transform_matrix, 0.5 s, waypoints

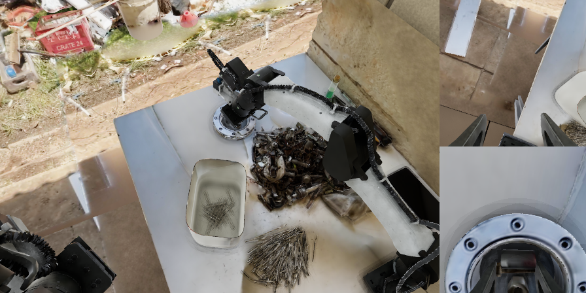R 575 -55 18, 34 11 -93, 29 -96 0, 41. L 237 372 309, 43 17 -89, 38 -93 0, 60. Camera 121 199 713, 46 -21 -86, -42 -91 0
right matrix: 0.894 0.288 0.344 0.575 0.267 -0.958 0.108 -0.055 0.360 -0.005 -0.933 0.018; gripper: 0.041
left matrix: 0.818 0.379 0.431 0.237 0.338 -0.925 0.173 0.372 0.465 0.004 -0.885 0.309; gripper: 0.060

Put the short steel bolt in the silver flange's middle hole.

right matrix: 0.898 0.281 0.338 0.572 0.263 -0.960 0.099 -0.058 0.352 0.000 -0.936 0.022; gripper: 0.056
left matrix: 0.818 0.380 0.431 0.237 0.338 -0.925 0.174 0.372 0.465 0.004 -0.886 0.309
